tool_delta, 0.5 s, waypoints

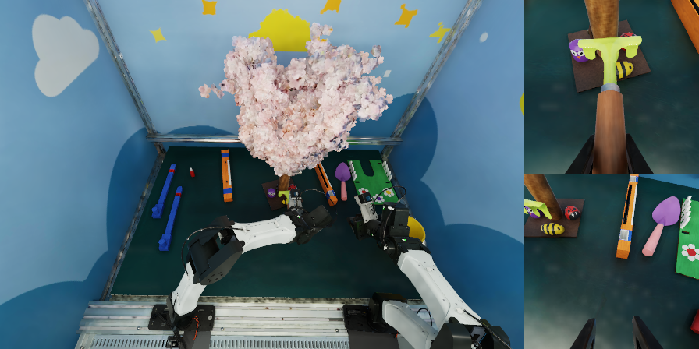R 336 746 417, -24 65 72, 95 0 32, 33. L 117 773 446, -4 67 74, 100 0 6, 22. Camera 870, 1 77 64, 100 -1 0

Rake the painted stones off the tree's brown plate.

R500500500500500500501 L509506514499500502478
